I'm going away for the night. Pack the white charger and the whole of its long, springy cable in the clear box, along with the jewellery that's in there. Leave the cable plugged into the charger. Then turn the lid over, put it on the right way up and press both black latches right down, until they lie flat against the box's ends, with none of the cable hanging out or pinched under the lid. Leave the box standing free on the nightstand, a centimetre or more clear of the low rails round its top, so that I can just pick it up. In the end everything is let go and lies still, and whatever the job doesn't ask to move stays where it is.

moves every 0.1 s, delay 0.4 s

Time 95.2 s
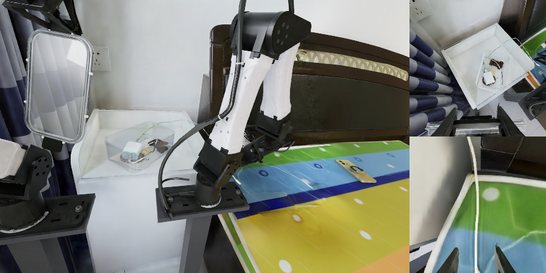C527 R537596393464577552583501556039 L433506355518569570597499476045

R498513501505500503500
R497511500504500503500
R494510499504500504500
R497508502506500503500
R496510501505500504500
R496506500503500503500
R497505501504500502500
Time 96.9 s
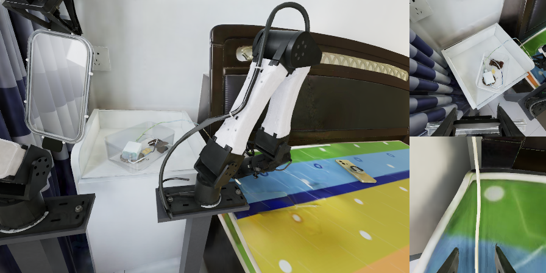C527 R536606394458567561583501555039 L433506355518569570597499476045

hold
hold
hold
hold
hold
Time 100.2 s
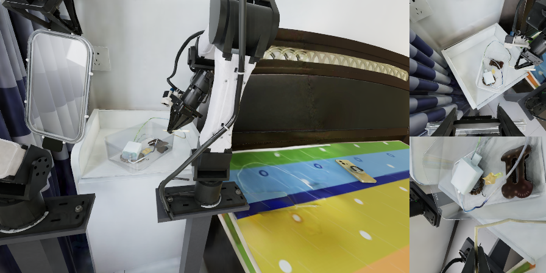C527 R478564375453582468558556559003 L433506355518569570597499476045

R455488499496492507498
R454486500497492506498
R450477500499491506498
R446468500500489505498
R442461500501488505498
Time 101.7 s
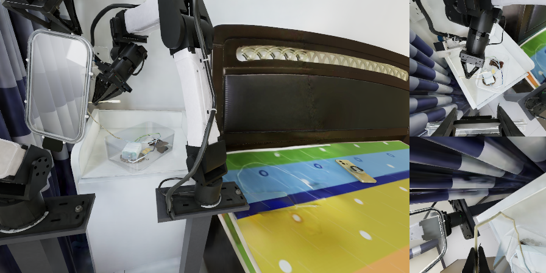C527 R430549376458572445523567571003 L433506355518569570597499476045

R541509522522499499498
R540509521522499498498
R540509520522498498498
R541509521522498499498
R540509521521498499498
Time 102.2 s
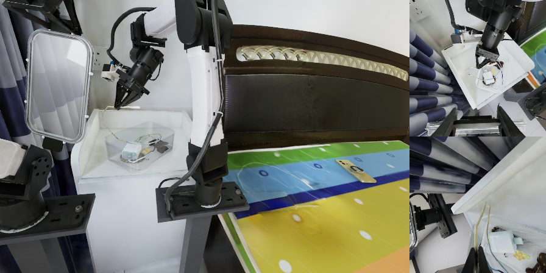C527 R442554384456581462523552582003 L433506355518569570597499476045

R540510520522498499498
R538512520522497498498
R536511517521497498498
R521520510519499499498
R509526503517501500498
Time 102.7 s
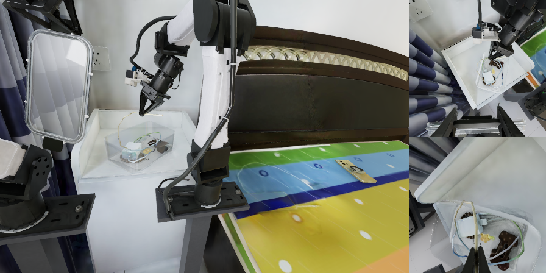C527 R457560393453587483524531592003 L433506355518569570597499476045

R503522497512502500498
R499518493507503499498
R494512494506504500498
R491511494505504500498
R493509493502504499498
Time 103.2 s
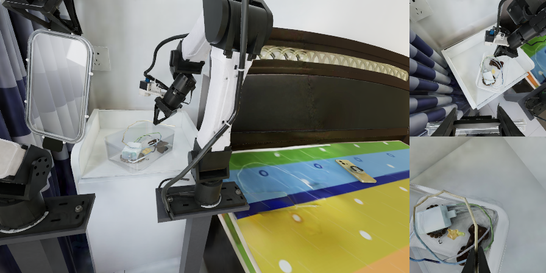C527 R466571398450587505524508597003 L433506355518569570597499476045

R495506495502504499498
R495504498503504499498
R495503498503504499498
R495503498503503499498
R495503498503503500498
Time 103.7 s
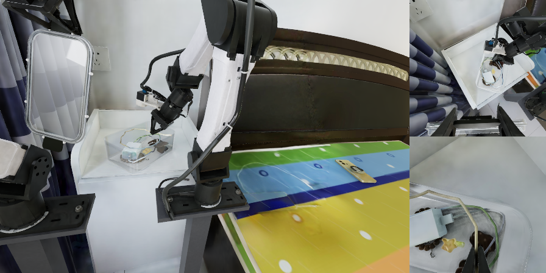C527 R464578396449585512526503596003 L433506355518569570597499476045

R495503498503503500498
R496501498503503499498
R498498499502502499498
R499496501502502499498
R499495501502502499498
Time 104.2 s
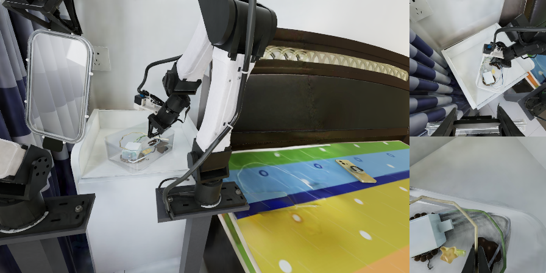C527 R462581395448584514528501596003 L433506355518569570597499476045

R499495501502502499498
R499495502503501499498
R499495501503501499498
R499495501503501499498
R499495501503501499498
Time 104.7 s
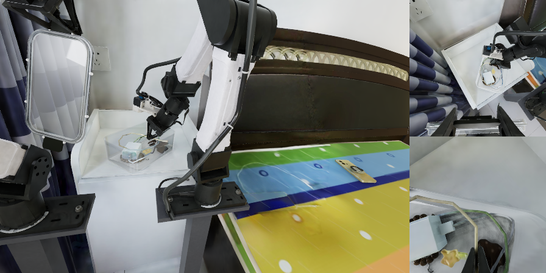C527 R461582394448584515529501596003 L433506355518569570597499476045

R499495502503501499498
R499495502503501499498
R499496502
R499496501
R499496501
R499496501
R499496501
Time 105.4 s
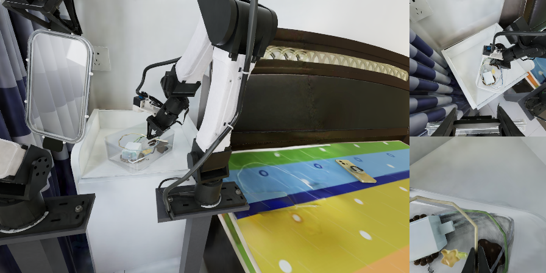C527 R461582394448584516530501596003 L433506355518569570597499476045

R499496501
R499497501
R499498501
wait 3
R500499501500500500530
R500499501500500500530
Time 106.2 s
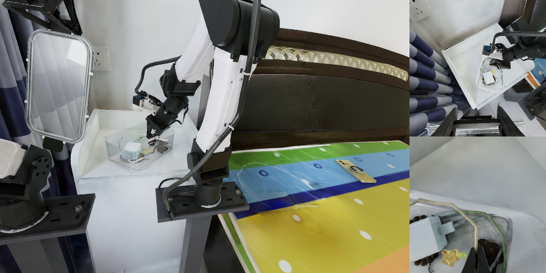C527 R461581395449584517530499595003 L433506355518569570597499476045

R500499501500500500518
hold
hold
hold
R504487500
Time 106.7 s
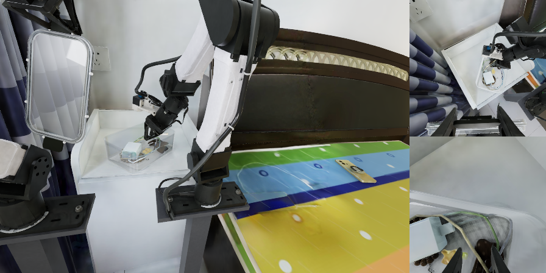C527 R461581395449584517530499595031 L433506355518569570597499476045

R509474499
R510460503503500502500 L511505509498506501490
R509452510506500503500 L522510518496512502490
R509454509505499503500 L529516525493515502490
R510456507504498503500 L530523528490514503490
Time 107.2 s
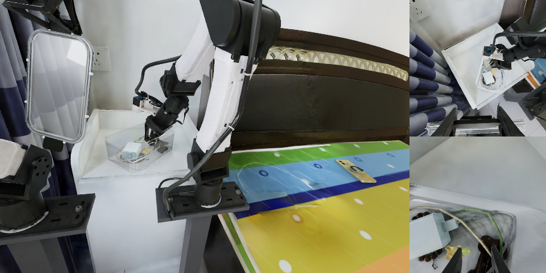C527 R463581392451586514530502595031 L433506355518569570597499476045

R519463507504499505500 L527527526490512503490
R528468508505499507500 L524527522492511503490
R521478507505498506500 L515521512494507502490
R521483507506497507500 L512520508496505502490
R527485507505497508500 L511522508497503502490
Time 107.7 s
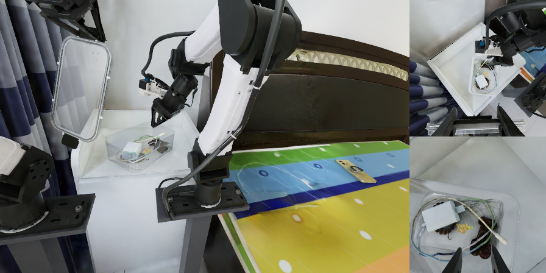C527 R469566392451586516533501595031 L443509363529572563591500458045

R530486507505498508500 L510523508497502502490
R531485507507497509500 L509526509496500502490
R532484508508496509500 L509527510496499501490
R530485508508496509500 L508526508496499501490
R531486510508495509500 L507523508495499501490
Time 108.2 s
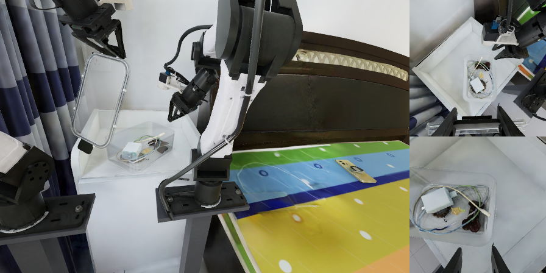C527 R482560393448583519538503593031 L449516370532576556587499451045

R534487510508496509500 L508520510496499501490
R533487511509496508500 L508517511496499501490
R534487511510496507500 L508516511496499501490
R536487510510497507500 L508514513497499501490
R535489510510497506500 L508512512497499501490
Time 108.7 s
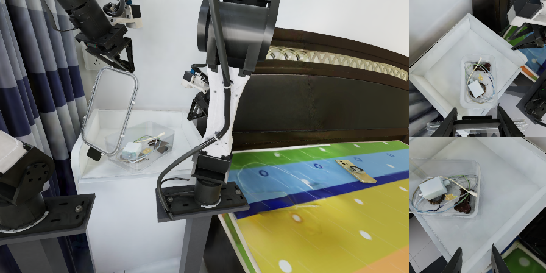C527 R499557394441577522542506591031 L453524375532577555587500450045

R522492510510497504500 L510514515495499502490
R510494508509496502500 L513513519494499503490
R503494506506497502500 L515512525494499503490
R503495506504499503500 L516506528495499503490
R503496506503500503500 L516506529495499503490
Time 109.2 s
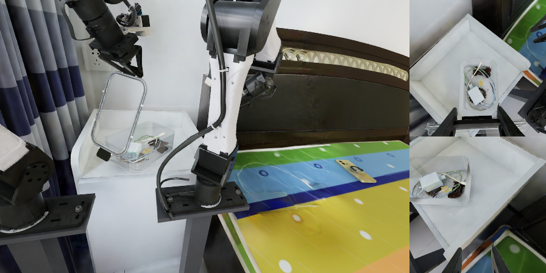C527 R513555395435572526542505591031 L456528380531580552587499450045

R503496505502501503500 L517509529494499504490
R502496505502501503500 L516514528494499504490
R502496505502501502500 L516515528494499505490
R502496505502501502500 L515517527494499505490
R503496505502501502500 L514519526494499505490
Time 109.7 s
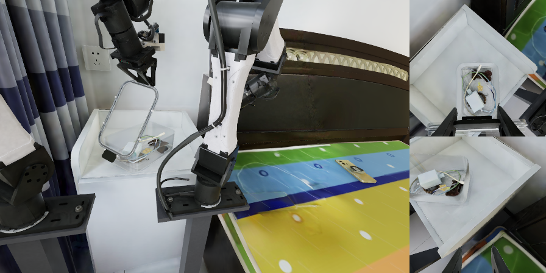C527 R513554396435571527539501592031 L463535391526587542587498450045

R503496504502501502500 L509513517497499503490
R502496505502501502500 L507513515497499503490
R502496505502501502500 L508511514498499503490
R503496504502501502500 L509514516497500503490
R503496504502501502500 L506510511498500503490
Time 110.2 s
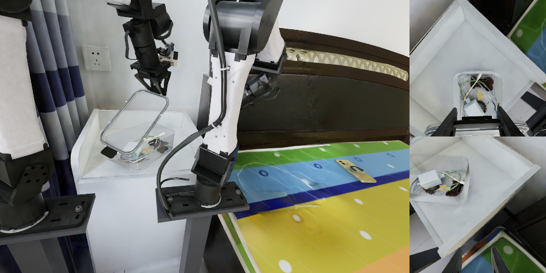C527 R513554396435571527539501592031 L468544400521592533587498451045

R503496505502501502500 L504507509498499502490
R503496505502501502500 L504505508499499502490
R502496505502501502500 L504507508499500502490
R503496505502501502500 L504508508499500502490
R503496505502501502500 L505507508499500502490
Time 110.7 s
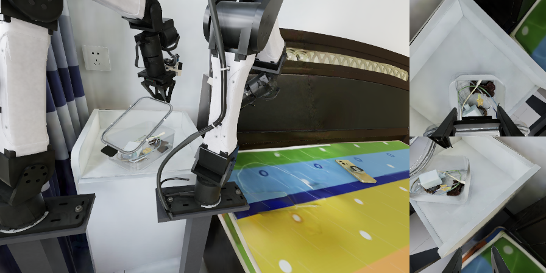C527 R513554396435571527539501592031 L470550404518594528587498451045

R502496505502501502500 L505507508
R502496505502501502500 L505506507499500502490
R503496504502501502500 L504505507
R503496505502501502500 L503503506
R502496505502501502500 L502500504
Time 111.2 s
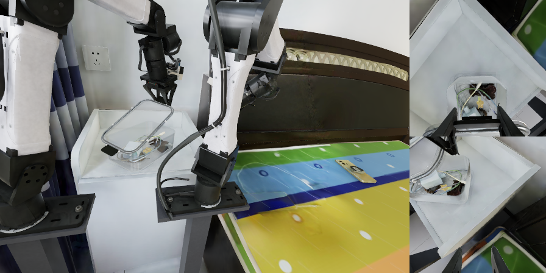C527 R513554396435571527539501592031 L471554406517595525587498451045

R502496505502501502500 L502499504
R502496505502501502500 L502499504
R503496505502501502500 L502499504
R503496504502501502500 L502499504
R502497504 L502499504
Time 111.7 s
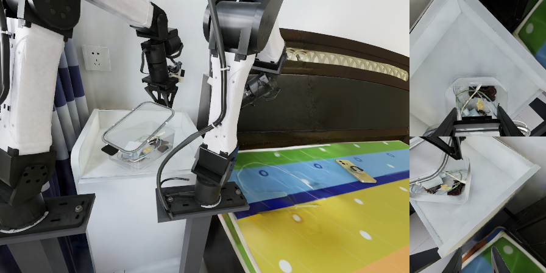C527 R513554396435571527539501592031 L472555406516596524587498451045

R502498503 L502500503
R502498503 L501500502
R502498503
R502498503
R502498503
R501498503
R501499502
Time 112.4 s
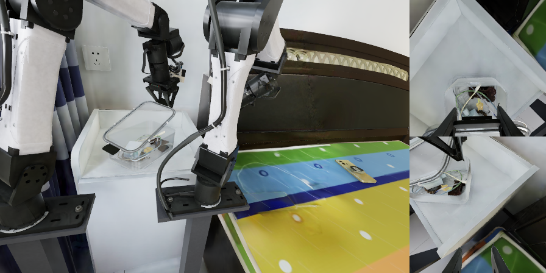C527 R514554396435570528539501592031 L472555407515596525587499451045

hold
hold
hold
hold
L501508504498499501490
L502516508496499502490
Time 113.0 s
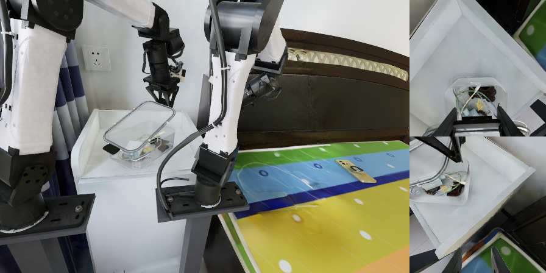C527 R514553397434569529540500592031 L472555408515596525587499451045

L503523510495499503490
L502525510494499503490
L502520510495499503490
L503516510497500502490
L503513510498500501490
L503512508498500501490
L502514506497500502490
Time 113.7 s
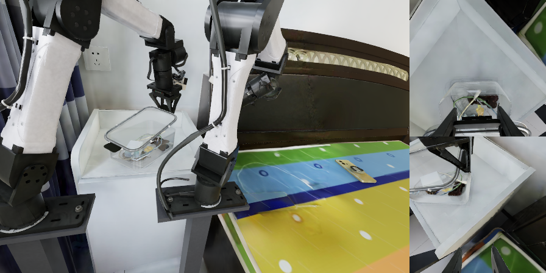C527 R514553397434569529540500592031 L474563411512598519588499452045

L501515504497500502490
L500511502
L500510501498500501490
L500509501
L500510501
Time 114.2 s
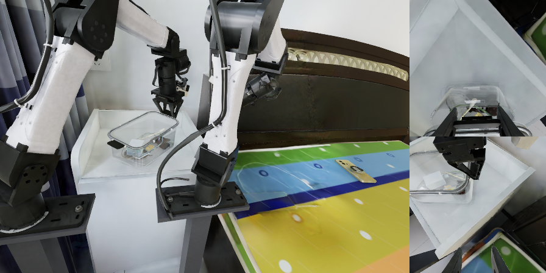C527 R514553397434569529540500592031 L475569414509598515588499452045

L500510500498500501490
L500510499
L499511498498500501490
L499511497497500501490
L499510497
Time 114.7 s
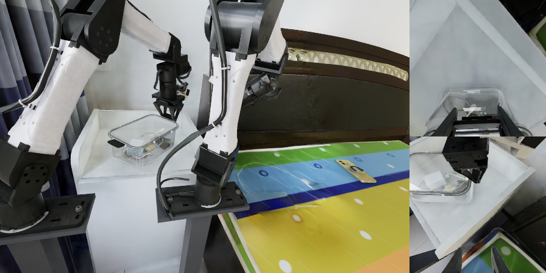C527 R514553397434569529540500592031 L475572415508599513588500452045

L499509497
L499507497
L499506497
L499507497
L499506497
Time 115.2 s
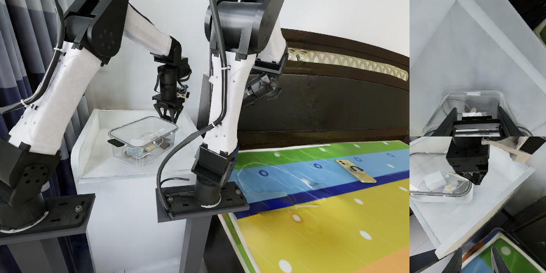C527 R514553397434569529540500592031 L475574415507599512588500452045

L499507496
L499507497
L499507496
L499506497
L499507497
L499507497
L499506496
L499507496
L499506496
L499507496
L499506496
L499507496
L499506496
L499507496
L499507496
L499507496
L499507496
L499507496
L499506496
L498505499498499500490
L496503502498498499490
L495501504498497499490
L495499506498496498490
L496498504498497498490
L497499504499497498490
L498500503
L498501502
L498501502
L498501502
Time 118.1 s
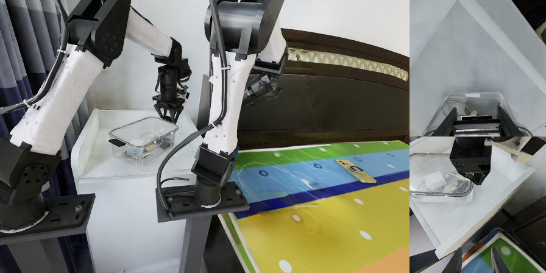C527 R514553397434569529540500592031 L475575416507599510588499453045

L498501502
L498501502
L498501502
hold
hold
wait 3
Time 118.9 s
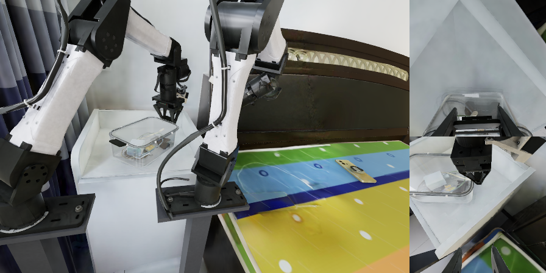C527 R514553397434569529540500592031 L474575416507599510589498454045

L498499501
L497498502
L496498502499499499490
L497498502
L498499501
L500499499
L502500498
L502501498
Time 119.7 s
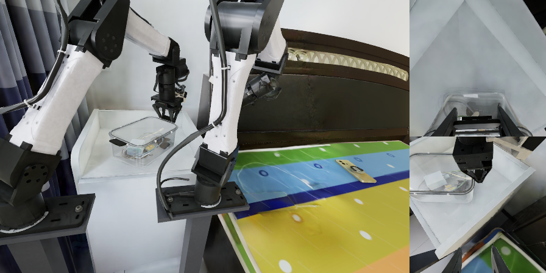C527 R514553397434569529540500592031 L473575417508599510590497456045

L502501498
L502501498
L501501498
L502501498
L502501497
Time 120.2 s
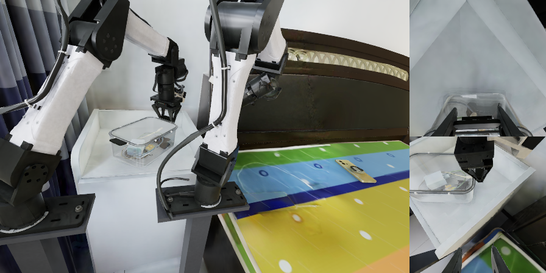C527 R514553397434569529540500592031 L473575418509599509590496457045

L502501497
L501501497
L501501497
L501501497
L501501497
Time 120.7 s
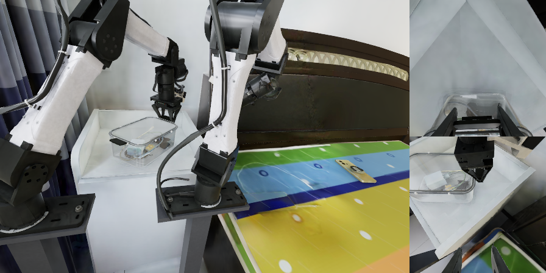C527 R514553397434569529540500592031 L473575418509599510590496457045

L501501497
L501501497
L501501497
L501501497
L501501497
L501501497
L501501497
L500501497
L500501497
L500501497
L500501497
L500501497
L499501497
L499501497
L499501497
L499501496
L499502496
L498502495
L497502494
L497502495
L497502494
L498502494
L498502494
